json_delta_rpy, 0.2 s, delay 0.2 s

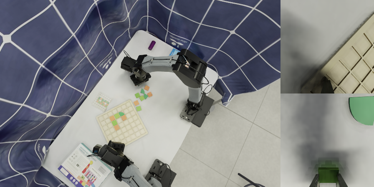R 330 -190 19, 1 0 -100, -45 -89 -1, 24. L 259 200 20, 45 -12 -88, 28 -92 27, 0. Camera 158 94 974, 14 -22 -97, -85 -53 0

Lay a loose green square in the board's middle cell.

{"right": {"position": {"x": -3.2, "y": 18.7, "z": 1.1}, "rotation": {"roll": 0.1, "pitch": 0.3, "yaw": -0.6}, "grip": 0.20}, "left": {"rotation": {"roll": 0.0, "pitch": 0.0, "yaw": -0.2}}}
